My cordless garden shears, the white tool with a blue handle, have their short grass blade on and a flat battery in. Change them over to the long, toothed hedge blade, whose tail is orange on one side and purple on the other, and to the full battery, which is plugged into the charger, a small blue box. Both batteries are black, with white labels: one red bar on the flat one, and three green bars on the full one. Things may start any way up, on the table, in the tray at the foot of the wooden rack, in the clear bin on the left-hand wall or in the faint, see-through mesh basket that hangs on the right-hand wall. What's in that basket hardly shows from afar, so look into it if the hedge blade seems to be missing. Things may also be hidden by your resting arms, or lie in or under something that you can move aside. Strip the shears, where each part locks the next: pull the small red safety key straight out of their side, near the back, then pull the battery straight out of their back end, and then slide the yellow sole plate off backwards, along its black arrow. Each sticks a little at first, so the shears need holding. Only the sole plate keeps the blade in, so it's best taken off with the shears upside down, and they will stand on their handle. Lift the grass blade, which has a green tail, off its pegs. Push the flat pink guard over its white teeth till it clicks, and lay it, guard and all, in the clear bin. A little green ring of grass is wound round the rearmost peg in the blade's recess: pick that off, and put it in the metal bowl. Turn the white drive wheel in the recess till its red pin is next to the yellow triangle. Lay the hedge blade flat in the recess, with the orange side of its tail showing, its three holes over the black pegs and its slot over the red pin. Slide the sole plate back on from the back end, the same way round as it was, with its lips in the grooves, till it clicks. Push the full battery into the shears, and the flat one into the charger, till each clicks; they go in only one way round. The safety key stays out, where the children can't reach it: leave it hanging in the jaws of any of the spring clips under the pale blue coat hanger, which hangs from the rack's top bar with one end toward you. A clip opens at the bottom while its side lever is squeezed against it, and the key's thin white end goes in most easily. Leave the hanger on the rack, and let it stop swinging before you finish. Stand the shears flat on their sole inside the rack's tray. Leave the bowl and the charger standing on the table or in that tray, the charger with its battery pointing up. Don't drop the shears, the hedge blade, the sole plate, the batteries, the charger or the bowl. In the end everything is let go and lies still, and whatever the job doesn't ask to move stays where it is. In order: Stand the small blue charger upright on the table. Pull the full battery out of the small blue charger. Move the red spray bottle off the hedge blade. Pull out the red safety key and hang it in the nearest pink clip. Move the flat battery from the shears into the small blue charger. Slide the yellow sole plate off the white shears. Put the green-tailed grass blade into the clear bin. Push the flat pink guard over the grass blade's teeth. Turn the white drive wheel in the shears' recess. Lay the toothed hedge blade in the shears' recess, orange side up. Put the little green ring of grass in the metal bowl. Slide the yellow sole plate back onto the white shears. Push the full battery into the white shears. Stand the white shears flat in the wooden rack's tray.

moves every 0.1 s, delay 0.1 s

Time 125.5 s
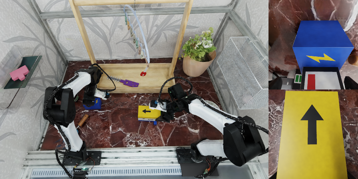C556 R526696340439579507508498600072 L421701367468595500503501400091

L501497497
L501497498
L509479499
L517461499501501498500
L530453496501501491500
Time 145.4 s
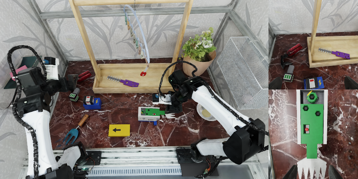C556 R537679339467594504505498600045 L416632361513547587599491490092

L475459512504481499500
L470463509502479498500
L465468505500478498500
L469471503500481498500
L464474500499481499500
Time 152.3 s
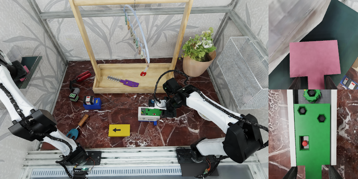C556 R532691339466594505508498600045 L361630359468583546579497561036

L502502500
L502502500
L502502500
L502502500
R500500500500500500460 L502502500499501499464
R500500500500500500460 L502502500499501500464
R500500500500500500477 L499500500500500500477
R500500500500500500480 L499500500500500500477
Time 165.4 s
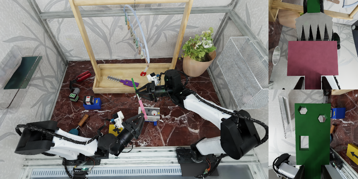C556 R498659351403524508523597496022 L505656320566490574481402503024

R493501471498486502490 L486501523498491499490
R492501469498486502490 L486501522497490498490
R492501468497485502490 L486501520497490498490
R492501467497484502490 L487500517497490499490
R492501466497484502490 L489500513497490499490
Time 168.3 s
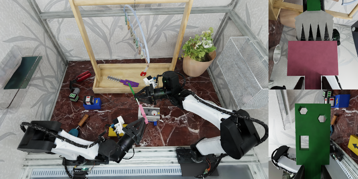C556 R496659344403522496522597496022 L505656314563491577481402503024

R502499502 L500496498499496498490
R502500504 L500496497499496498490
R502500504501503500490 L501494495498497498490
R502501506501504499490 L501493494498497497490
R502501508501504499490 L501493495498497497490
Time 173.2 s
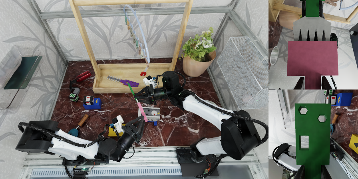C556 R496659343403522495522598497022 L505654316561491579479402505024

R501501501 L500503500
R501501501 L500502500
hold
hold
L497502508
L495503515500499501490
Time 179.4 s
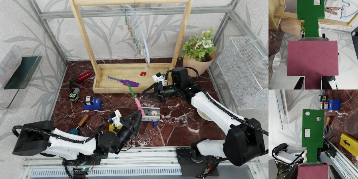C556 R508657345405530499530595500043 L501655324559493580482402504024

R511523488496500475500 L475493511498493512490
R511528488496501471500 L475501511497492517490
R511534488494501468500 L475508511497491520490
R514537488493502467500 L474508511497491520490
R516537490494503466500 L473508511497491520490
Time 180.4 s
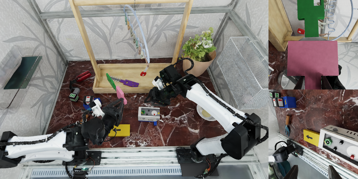C556 R514668340437578502578563501043 L480642332545509589505400508024

R514522493496504477500 L462505512497488523490
R515522492495504476500 L459501513497488523490
R517522493495505474500 L456500513497488525490
R514520493495505476500 L460500511497489523490
R516521492496505475500 L461498510497490524490
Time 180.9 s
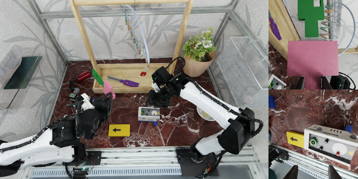C556 R516673339458591504591542501043 L467637337530521593523404514024

R518520492496505476500 L463500508497491524490
R517518492496505476500 L464500509497491524490
R516515493496505481500 L475503506498494519490
R515513493497505483500 L480505504497496518490
R515512493497504484500 L482505504497496517490
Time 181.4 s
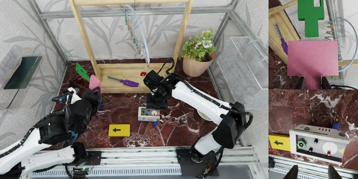C556 R518677338476597504597524500043 L455633340516526595536409519024

R513511493496504485500 L481501505498495516490
R512511494496504485500 L483500504499496514490
R512510494496504487500 L485501503499496513490
R512509494496503487500 L486501503498497512490
R512508493497503488500 L487500503499496511490
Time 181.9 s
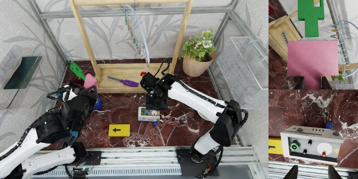C556 R519679338486599505599514498043 L450632342510530595545413523024

R512508494497503488500 L487500503499496511490
R512509493496503488500 L488501503499497510490
R511508494496503489500 L490502502499497509490
R510507494496503490500 L492502501499497508490
R510506494496502492500 L495503500499498507490
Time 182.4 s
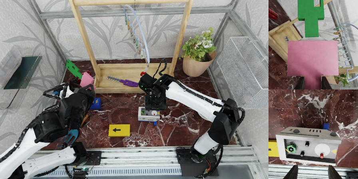C556 R519680338491599506600509498043 L447631343506531595548416525024

R510505493497502492500 L495503501500498506490
R509505493496502493500 L495503501500498506490
R508505494497502493500 L495503501500498506490
R506503496498502495500 L495502501500498505490
R504501498499501497500 L496502501500498504490
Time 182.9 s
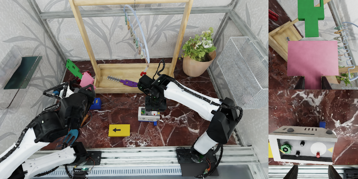C556 R521681337496600503600504496043 L447632342506532595551417525024

R502500499 L496502501500498503490
L497501501
L497501500
L499501500
hold
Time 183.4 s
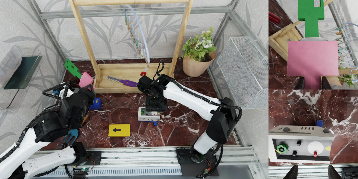C556 R522681336498600503600502495043 L446632343503532595553419525024

hold
hold
hold
L487495504499497506490
L473489507497495512490
L471487507497495513490
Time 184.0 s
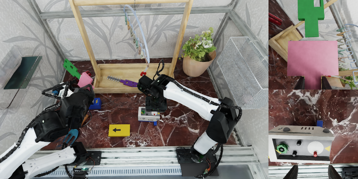C556 R522681336498600503600502495043 L443632344498533595555421528024

L471482506496498514490
L472484505495500517490
L477487505494501516490
L478486504493503517490
L476485505492504518490
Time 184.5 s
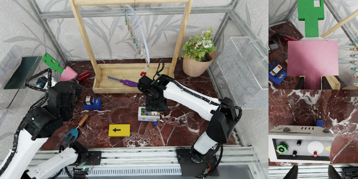C556 R522681336498600503600502495043 L428626347480535591564434539024

L479486504493504515490
L479484504493506516490
L478482504491508518490
L482484504493507515490
L482482505492509516490
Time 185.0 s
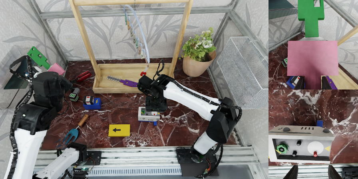C556 R522681336498600503600502495043 L413621348466540585574455551024

L481482505491510517490
L485483504494509514490
L483480505494509515490
L481480506492510517490
L484479505495509514490
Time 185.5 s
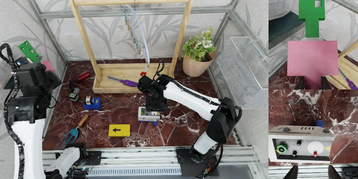C556 R522681336498600503600502495043 L402619349459546579581479555024

L482475504495509516490
L480478506493510517490
L485478505496509514490
L481477505495509515490
L480478505493510517490
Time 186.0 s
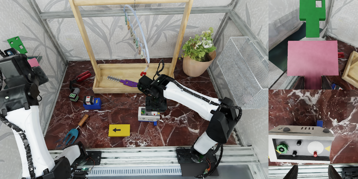C556 R522681336498600503600502495043 L389615350451549572583503555024

L472477504490510519490
L471479503489511521490
L475483501487514520490
L478485500486515519490
L482488498484516517490
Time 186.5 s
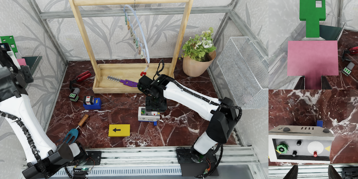C556 R522681336498600503600502495043 L374612348443552564582531548024

L485491498484517516490
L494492500490514511490
L497494500491514509490
L498494500492513508490
L495493499492512508490
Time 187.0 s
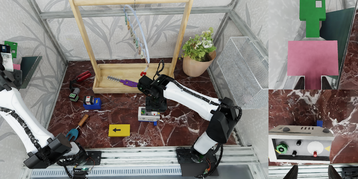C556 R522681336498600503600502495043 L366613344442558557580552528024

L499493502496510506490
L500493504498510505490
L501492504499509504490
L499491503499508504490
L498491504499508504490
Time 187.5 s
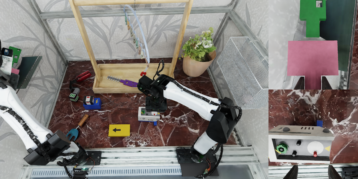C556 R522681336498600503600502495043 L363614342442562553578560515024

L498492504499508504490
L499492504500508504490
L502491506502507503490
L504489507504506502490
L505488509506505501490
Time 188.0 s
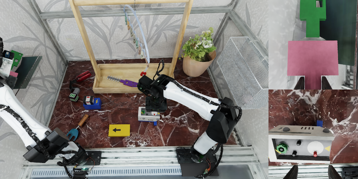C556 R522681336498600503600502495043 L361615340442564550576564506024

L504488509507504500490
L504489509507504500490
L504489509507504500490
L504490508506503500490
L502491506505502500490
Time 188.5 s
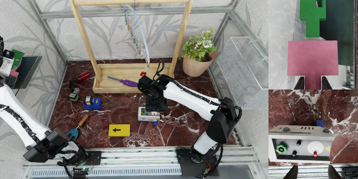C556 R522681336498600503600502495043 L362614341443564552576564505024

L500493505504501500490
L499496503503500500490
L499499502
hold
hold
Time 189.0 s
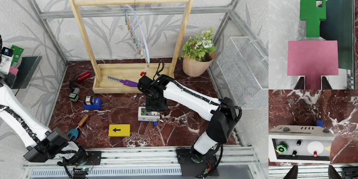C556 R522681336498600503600502495043 L362612342444561556576564506024

L499502499
L499502499
L499502499
L500502499
L500502499
L499502499
L499502499
L500502499
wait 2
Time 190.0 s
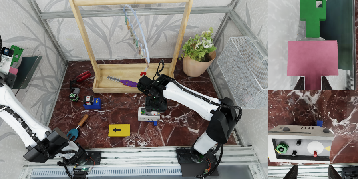C556 R522681336498600503600502495043 L362613342444561556577564506024

hold
hold
hold
R500500500500500500473 L500508503498500495490
R500500500500500500473 L499517507496501489490
R502505501499503499485 L498525511494502483490
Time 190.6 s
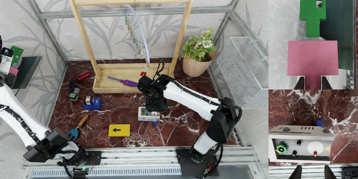C556 R522681336498600503600502495025 L361613343444562555577563506024

R504509502497505499500 L500529512493503481490
R504510502497505498500 L505523507495502484490
R502512502498504499500 L509519504496502485490
R500512502499503499500 L510513502497502487490
R500511501 L508512504498503488490
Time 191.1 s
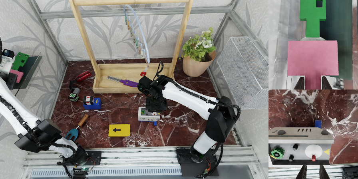C556 R523685336500600501600500493017 L359622346456575550587550502024

R499510502 L508514504497503488490
R499509502 L508514503497502489490
R499509502 L508509502498502491490
R499509502 L509505500500502493490
R499510502 L509503500500502495490
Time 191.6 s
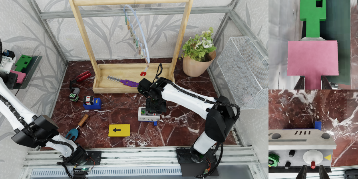C556 R523688336500600500600500492017 L359625348463579548590543500024

R499507502 L508502500500502496490
R499504502 L508502500500502496490
R499502502 L508502500500502496490
R500501502 L507501500500502496490
L505501500
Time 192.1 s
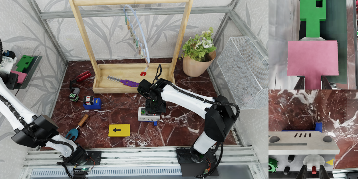C556 R522690336500600501600500492017 L360626348465580548591541499024

L502501500
L500503500
L499502500
hold
hold
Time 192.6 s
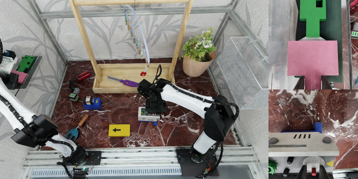C556 R523690336500600500600500491017 L361626348468581549592538498024

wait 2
R500500500500500500495
R500500500500500500495
R500500500500500500494
R500500500500500500495
R500500500500500500495
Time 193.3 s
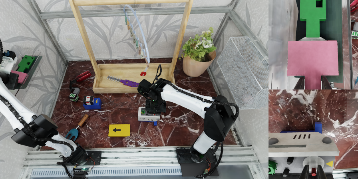C556 R523690337500600500600500491010 L361626348468581549592538498024

R499500500500500500495
R499500500500500500495
R499500500500500500495
R499500500500500500495
R499500500500500500506
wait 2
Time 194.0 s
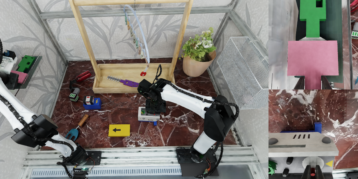C556 R523690337500600500600500490006 L361626348467581549592538498024

hold
R501503499499498499500 L500500500500500501514
R502506498498496498500 L500500500500500501513
R503506498498488499500 L500500500500500501512
R503506498498481499500 L501502499
R504506498498475499500 L503503497
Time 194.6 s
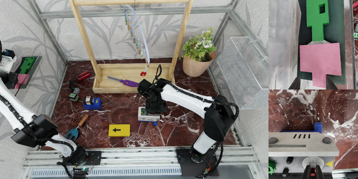C556 R523690337500600500600500494007 L360625348466580550592540499036

R504506498498472499500 L503503497
R504506498498470499500 L504492493501499506500
R505506498498469499500 L506480489504499514500
R505506498498469499500 L508468486507498521500
R505506498498469499500 L506458485510498526500
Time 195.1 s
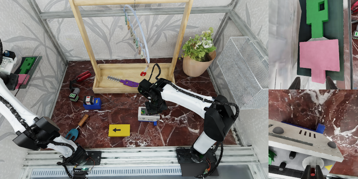C556 R523690337501600499597499526007 L361623346462577550590544500036

R506506498498471499500 L515469497509501520500
R506506498498474499500 L523484509506503513500
R506506498498477499500 L527497517503505507500
R506506498498478499500 L529504518502504502500
R506506498498479499500 L530506515502502499500
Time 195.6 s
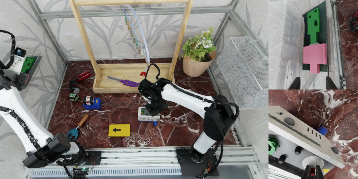C556 R524690337501600499584500554007 L374615346452564560579561498036

R506506498498479499500 L533505514502502498500
R505506498498484499500 L521503508
R505506498498485499500 L522504506502499498500
R505506498499484499500 L526507505502500498500
R506506498499482499500 L536509506502503497500
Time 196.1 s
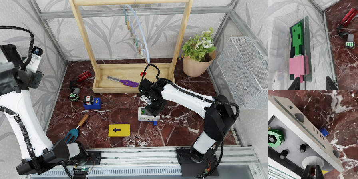C556 R524690338501600499572500570007 L387618351459564565580560492036

R506506498499485499500 L525505504502501498500
R505506499499485499500 L523504502503500498500
R505506499499484499500 L526506501502500498500
R505506499499482499500 L536509501502503498500
R505506499499485499500 L524505500
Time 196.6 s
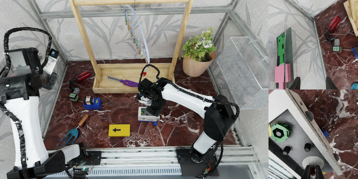C556 R524690338501600498558501581007 L403621353468565569580558483036

R505506499499485499500 L522506496502500498500
R505506499499484499500 L524507495503500498500
R505506500498482499500 L535510494503504498500
R505506499499485499500 L523507495503501498500
R505506500499485499500 L520507502501501499500
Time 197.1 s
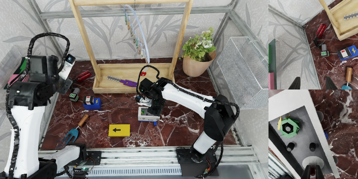C556 R524690338501600498543501590007 L418624350478564573579556474036

R506506500499483499500 L523509509499503499500
R506506500499482499500 L533514514496507499500
R506506501499480499500 L532517523493509500500
R506506501499478499500 L528519530491509501500
R506506501499480498500 L523516530492509501500
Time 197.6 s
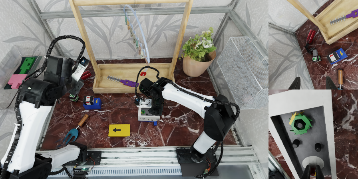C556 R524690339501600499524501597007 L430629354487568572576554463036

R505506501499486498500 L525512531493512500500
R505506500499491498500 L526509530493515499500
R505506500499495498500 L526509530493515499500
R505506500499497499500 L526514531492515499500
R505506500 L526518531492516499500
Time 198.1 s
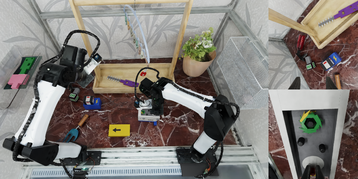C556 R524690339501600499511501599007 L439637365496578563568548445036

R505506500 L525518529492515498500
R505506500 L525519530492516497500
R505506500 L526521530492517497500
R505506500 L525521529493516497500
R505506500 L525524528493517496500
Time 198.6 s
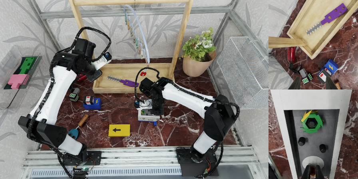C556 R524690339501600499509501600007 L447646376509585552558538428036

R505506500 L525525528493517495500
R505506500 L523525528493517495500
R505506500 L524528528493517494500
R505506499 L524530526493517493500
R505506499 L523531524493517492500
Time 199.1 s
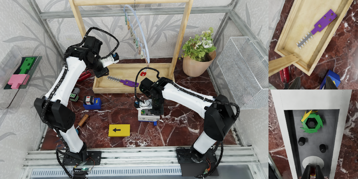C556 R524690339501600499509501600007 L455657387522589540544527415036

R505506499 L523533523493517491500
R505506500 L523534523493517491500
R505506499 L522535522493517490500
R505506499 L521536520494517489500
R505506499 L520538518494516488500
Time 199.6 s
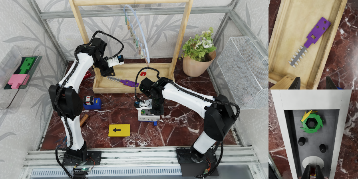C556 R524690339501600498509502600007 L463671397537589526529515406036

R505506499 L520538517494516488500
R505506499 L520539516495516487500
R505506499 L519540515495516486500
R504506499 L516539511495515486500
R505506499 L512528508496511488500
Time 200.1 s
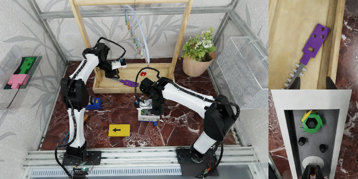C556 R524690339501600498509502600007 L468686404551585513514507401036

R505506499 L511523505497509489500
R505506499 L510519503497508490500
R505506499 L510518504497508490500
R505506499 L508520502496507491500
R505506499 L506520499495506493500
